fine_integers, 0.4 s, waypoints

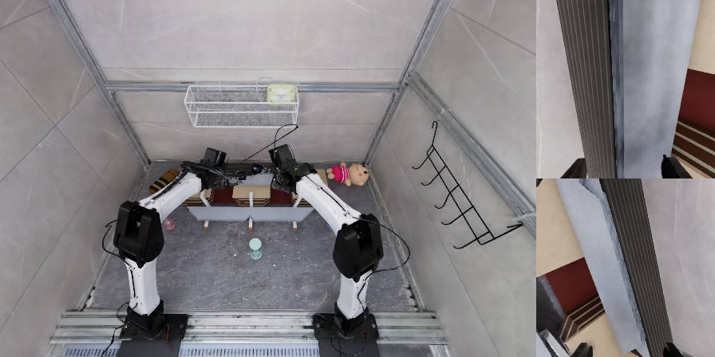R 467 -109 218, 69 5 -72, 71 -27 65, 48. L 521 143 160, 69 0 -72, -72 2 -69, 48. Camera -125 -53 888, 65 -1 -76, 0 -100 0
46664,-10864,21813,20449,15865,8657,4762,52076,14305,15975,-17511,17919,-7005,4773

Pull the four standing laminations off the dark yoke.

50854,-11505,19736,18452,16895,7582,4730,52076,14306,15975,-17509,17921,-7004,4712
